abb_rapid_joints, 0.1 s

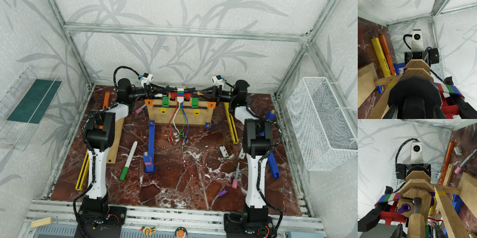R joints 4 141 105 37 -81 81, 541 -99 194, 8 100 2, 17 1 -99, 31. L joints -5 134 95 46 71 -82, 540 91 197, 22 -97 2, -20 -2 98, 37. Camera -155 -23 967, 57 3 -82, 6 -100 0
T_ROB_R: MoveAbsJ [3.9,140.7,104.8,37.2,-81.3,81.1], vmax, fine, tool0;
T_ROB_R: g_MoveTo 31.3;
T_ROB_L: MoveAbsJ [-4.6,134.4,94.9,46.0,71.4,-82.4], vmax, fine, tool0;
T_ROB_L: g_MoveTo 36.6;

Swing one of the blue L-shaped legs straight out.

T_ROB_R: MoveAbsJ [1.3,136.8,96.1,45.7,-78.4,84.8], vmax, fine, tool0;
T_ROB_R: g_MoveTo 32.0;
T_ROB_L: MoveAbsJ [-1.3,134.7,96.9,43.2,74.6,-82.3], vmax, fine, tool0;
T_ROB_L: g_MoveTo 38.3;
